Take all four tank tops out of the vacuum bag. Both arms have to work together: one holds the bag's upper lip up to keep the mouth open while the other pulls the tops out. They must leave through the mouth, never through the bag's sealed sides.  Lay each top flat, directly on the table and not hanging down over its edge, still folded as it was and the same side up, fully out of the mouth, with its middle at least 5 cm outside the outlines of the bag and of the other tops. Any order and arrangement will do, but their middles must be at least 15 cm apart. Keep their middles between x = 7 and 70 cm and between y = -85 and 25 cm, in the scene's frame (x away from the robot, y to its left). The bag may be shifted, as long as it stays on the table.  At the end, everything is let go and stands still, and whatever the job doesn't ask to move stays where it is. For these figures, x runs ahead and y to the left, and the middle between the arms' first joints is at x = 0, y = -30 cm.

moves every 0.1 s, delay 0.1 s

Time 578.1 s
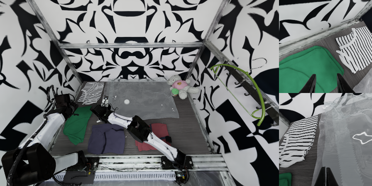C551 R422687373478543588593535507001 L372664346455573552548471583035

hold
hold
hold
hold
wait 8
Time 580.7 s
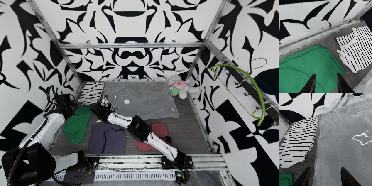C551 R423688372478544587594534507049 L372664346456573551548471583035

R524432477501500503500
R516424484504500507500
R519425490504498506500
R528445493503496500500
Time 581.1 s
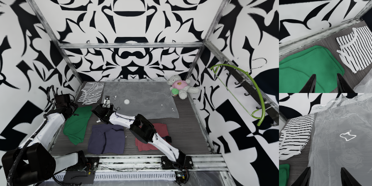C551 R429679367479546586595531507049 L372664346456573551548471583035

R539465492500494492500
R539469494500492490500
R536465498501491493500
R532466499501492494500
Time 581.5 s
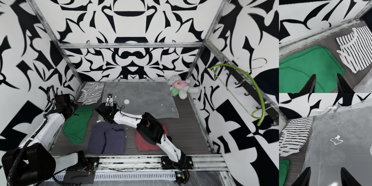C551 R440672363479549585597522511049 L372664346455573551548471583035

R525469499501492496500
R517473498501493497500
R515478497501494498500
R514480497501495498500
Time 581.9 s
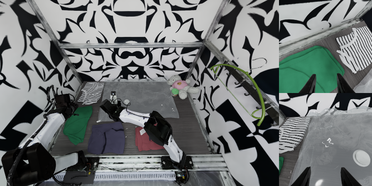C551 R448668363478551583597516516049 L372664346455573551548471583035

R514481497501495499500
R513479498501496499500
R512478499501496500500
R512477499501497500500
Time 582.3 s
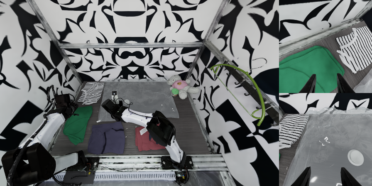C551 R451667363478552582597512519049 L372664346455573551548471583035

R512479498501497500500
R510481498
R508483498
R506484498
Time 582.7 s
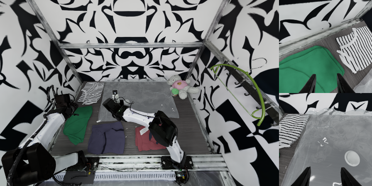C551 R453666362477553582597510520049 L372664346455573551548471583035

R506484498
R506483499501498502500
R506483499501498503500
R504484500501499503500
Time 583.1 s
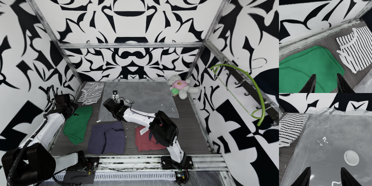C551 R453665362477553581597510521049 L372664346455573551548471583035

R502489500
R499497500
R498502499
R499502500
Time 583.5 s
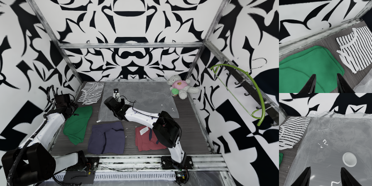C551 R454661362475552582597512522049 L372664346455573551548471583035

R499502500
R499502500
R499502500
R499502500
hold
R499502500
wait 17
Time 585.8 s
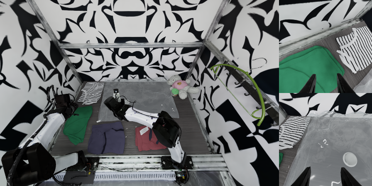C551 R454662362475552582597512522049 L372664346455573551548471583035

hold
hold
hold
hold
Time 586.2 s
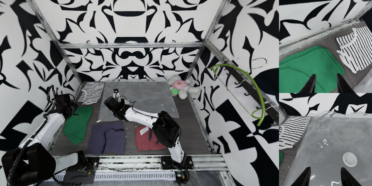C551 R454662362475552582597512522049 L372664346455573551548471583035

done
